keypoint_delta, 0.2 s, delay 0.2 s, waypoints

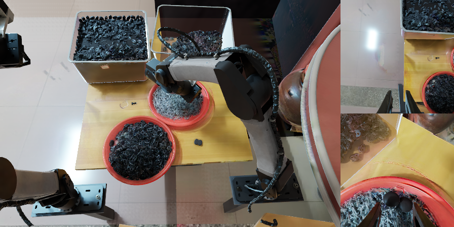R 94 668 492, 51 74 44, 65 0 -76, 44. L -363 400 379, -2 88 48, 100 -2 8, 20. Camera 714, 0 87 50, 100 0 0

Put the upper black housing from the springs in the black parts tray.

R500500501503498498497499505 L500501499504498502495498502
